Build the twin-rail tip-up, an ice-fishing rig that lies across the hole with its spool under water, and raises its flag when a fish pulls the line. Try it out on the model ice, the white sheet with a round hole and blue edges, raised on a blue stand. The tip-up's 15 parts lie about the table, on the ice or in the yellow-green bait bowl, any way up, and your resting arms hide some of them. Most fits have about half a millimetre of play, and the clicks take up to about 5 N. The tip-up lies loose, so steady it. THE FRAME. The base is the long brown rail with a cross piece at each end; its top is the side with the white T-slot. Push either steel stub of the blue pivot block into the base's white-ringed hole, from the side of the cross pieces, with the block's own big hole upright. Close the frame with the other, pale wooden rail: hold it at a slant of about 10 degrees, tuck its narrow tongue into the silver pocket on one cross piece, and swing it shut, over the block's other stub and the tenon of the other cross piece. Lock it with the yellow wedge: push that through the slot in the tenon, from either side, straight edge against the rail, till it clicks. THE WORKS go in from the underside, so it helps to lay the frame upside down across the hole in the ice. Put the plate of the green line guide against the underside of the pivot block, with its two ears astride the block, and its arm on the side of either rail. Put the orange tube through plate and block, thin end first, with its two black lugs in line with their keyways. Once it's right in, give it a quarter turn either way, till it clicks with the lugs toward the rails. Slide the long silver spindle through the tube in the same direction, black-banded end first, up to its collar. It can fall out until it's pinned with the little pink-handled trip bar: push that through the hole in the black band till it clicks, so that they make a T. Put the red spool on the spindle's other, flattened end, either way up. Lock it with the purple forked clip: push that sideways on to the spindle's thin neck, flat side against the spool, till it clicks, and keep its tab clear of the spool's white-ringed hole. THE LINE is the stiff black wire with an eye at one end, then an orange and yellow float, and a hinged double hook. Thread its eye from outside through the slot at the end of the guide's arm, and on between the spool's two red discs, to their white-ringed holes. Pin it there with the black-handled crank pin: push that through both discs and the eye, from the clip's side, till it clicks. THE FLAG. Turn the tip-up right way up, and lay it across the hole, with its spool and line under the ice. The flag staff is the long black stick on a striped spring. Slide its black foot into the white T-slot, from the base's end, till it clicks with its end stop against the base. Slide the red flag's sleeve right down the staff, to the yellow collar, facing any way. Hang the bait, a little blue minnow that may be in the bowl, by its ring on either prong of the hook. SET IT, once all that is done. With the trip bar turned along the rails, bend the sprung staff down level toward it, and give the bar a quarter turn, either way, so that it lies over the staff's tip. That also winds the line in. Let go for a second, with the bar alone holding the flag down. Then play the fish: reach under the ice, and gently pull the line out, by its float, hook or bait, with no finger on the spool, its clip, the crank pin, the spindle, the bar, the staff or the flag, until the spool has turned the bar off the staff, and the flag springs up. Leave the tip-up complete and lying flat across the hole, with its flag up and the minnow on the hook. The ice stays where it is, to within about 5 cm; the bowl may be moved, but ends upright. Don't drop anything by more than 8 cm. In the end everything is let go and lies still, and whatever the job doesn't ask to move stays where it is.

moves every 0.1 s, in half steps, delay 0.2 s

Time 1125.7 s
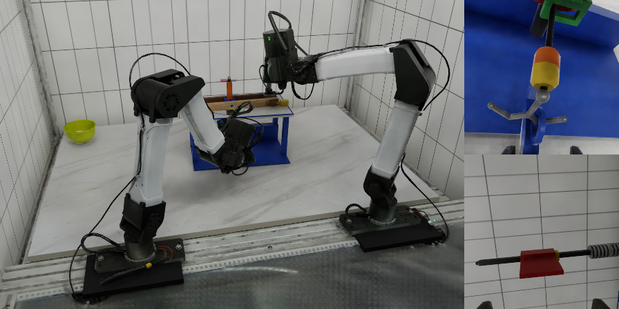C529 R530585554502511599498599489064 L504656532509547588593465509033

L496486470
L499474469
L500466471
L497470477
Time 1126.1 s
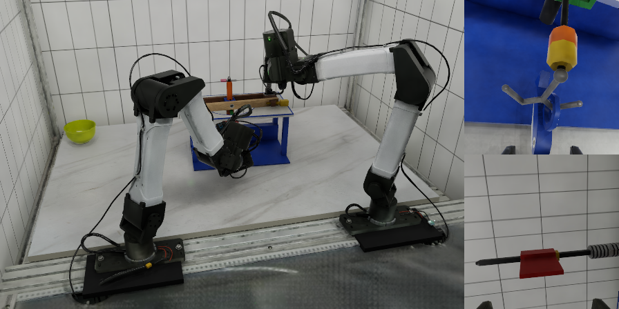C529 R530585554502511599498599489064 L502657530509549587594467509033

L493478478
L493482478
L493480476
L493478478
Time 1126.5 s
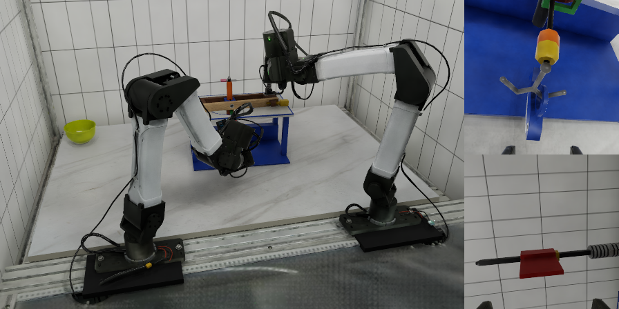C529 R530585554502511599498599489064 L503654527510548587594467508033

L494480482
L492484488
L494488490
L494490492
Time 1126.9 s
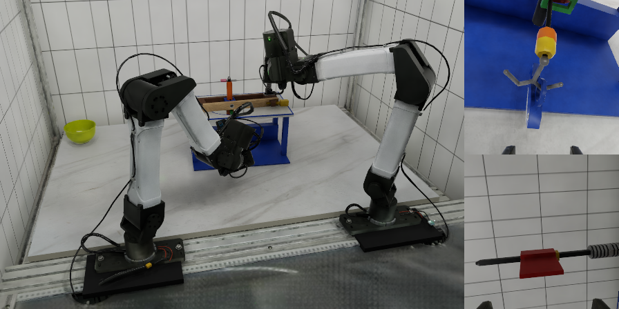C529 R530585554502511599498599489064 L503653525510548587594466508033

L495488493
L495488493
L495488493
L495488493
L495488493
L495488495
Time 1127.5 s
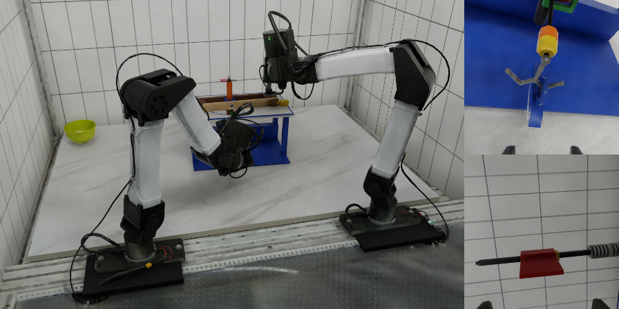C529 R530585554502511599498599489064 L503653524510548587594466508033

L497492497
hold
hold
hold
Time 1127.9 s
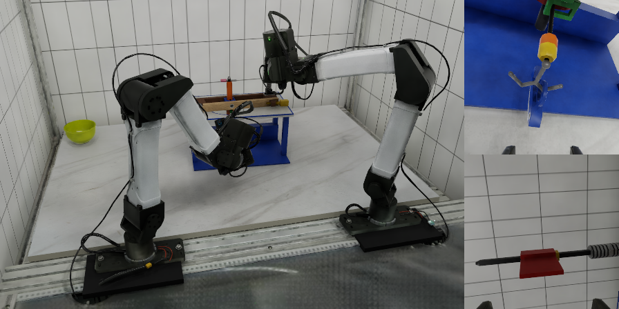C529 R530585554502511599498599489064 L502651524509547588593465509033

hold
R514500493498494500492 L502488484500502502500
R526500485495486497492 L503474470
R540500484493478496485 L514448474497512505494
R547496484491470496489 L522428486496520507494
R542500495489468493482 L523420499495528511489
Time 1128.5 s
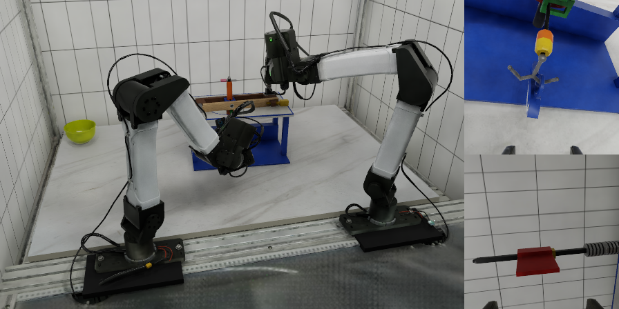C529 R532586552497513599499599487051 L503648520511547588594466507031

R528508502488464491488 L530414505495536515492
R513518505488464489494 L525428506494536517500
R505524505487462487487 L517432514494538519492
R503520505488462489487 L510434519496540520493
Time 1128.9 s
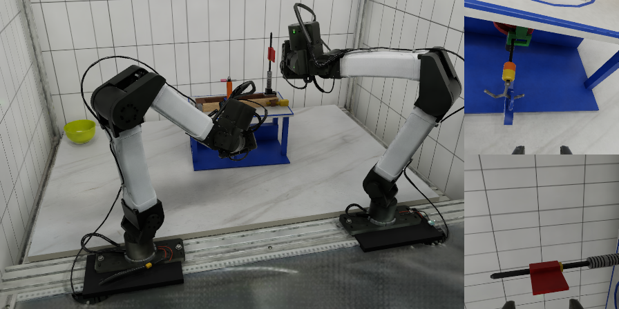C529 R540583553486517598501599483035 L506633521520547586595468496021

R503514503490466492493 L505438522498538516500
R503508505492466492487 L501434531505538515494
R499504504491464494487 L499436541507540514494
R501498506493466494494 L495436548511540513500
